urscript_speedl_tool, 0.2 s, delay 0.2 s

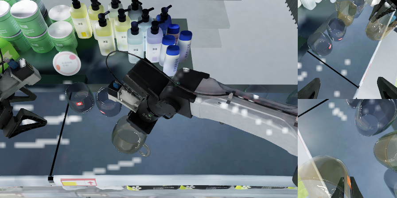R -30 583 259, -43 90 10, 46 12 88, 11. L -264 496 249, 61 76 21, 53 -19 -83, 92. Camera 709, 2 87 49, 100 -2 0

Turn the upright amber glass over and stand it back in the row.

speedl(in_tool([-0.019, -0.013, 0.064, -0.25, -0.37, -0.16]), a=5) # right
rq_move(255) # right
speedl(in_tool([-0.008, -0.005, -0.003, 0.08, -0.08, 0.06]), a=5) # left
rq_move(0) # left
